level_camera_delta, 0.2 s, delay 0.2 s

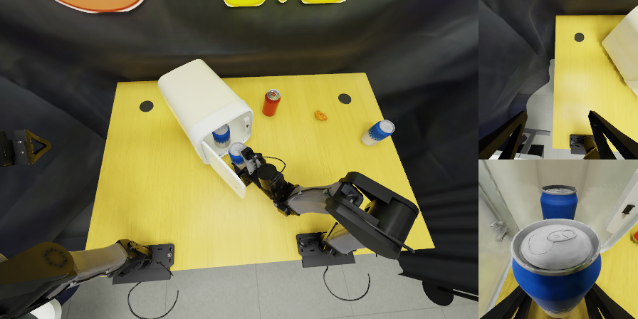R 26 665 251, -56 41 72, 78 -3 62, 66. L -481 406 180, -6 87 48, 100 2 9, 92. Camera 717, 3 94 35, 100 -3 0

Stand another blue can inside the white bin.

R490456511513500514485 L500500500
